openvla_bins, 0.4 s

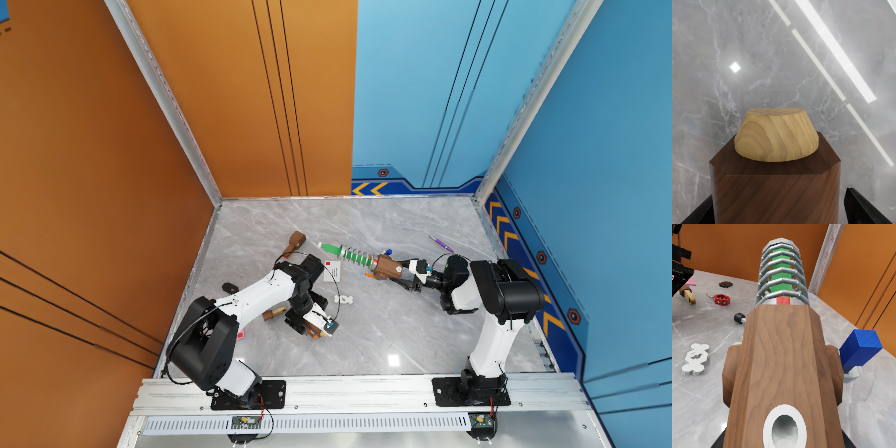R 194 155 903, -94 -18 27, 28 -88 38, 52. L -70 299 840, 22 72 65, -62 62 -48, 74. Camera 892, -2 -63 -78

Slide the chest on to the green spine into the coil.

128 128 128 128 128 128 32 128 128 129 128 128 128 200
